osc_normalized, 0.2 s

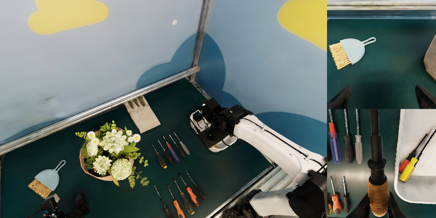R 296 -305 127, 13 0 -99, 2 -100 0, 26. L 381 295 74, 90 -6 -43, -5 -100 3, 92. Camera 155 2 762, 50 -29 -82, -50 -87 1

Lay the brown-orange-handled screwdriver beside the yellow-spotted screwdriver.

[-0.301, 0.201, -0.037, 0.005, 0.083, -0.010, 0.59, 0.000, 0.000, 0.000, 0.000, 0.000, 0.000, -1.00]
